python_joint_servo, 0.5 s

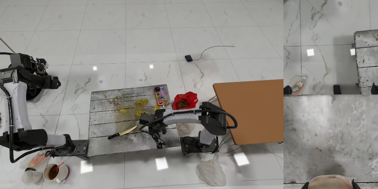R joints 73 98 59 -52 1 -110, 84 -131 30, 1 -2 -100, -6 100 -2, 47. L joints 13 78 98 -84 6 12, 278 446 303, 46 0 -89, 0 -100 0, 92. Camera -182 -33 956, 51 -1 -86, -3 -100 0
right.servo_j([1.280, 1.718, 1.031, -0.908, 0.019, -1.919])
right.gripper.move(0.047)
left.servo_j([0.224, 1.362, 1.713, -1.463, 0.111, 0.208])
left.gripper.move(0.092)

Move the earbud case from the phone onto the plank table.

right.servo_j([1.277, 1.719, 1.024, -0.902, 0.008, -1.917])
right.gripper.move(0.041)
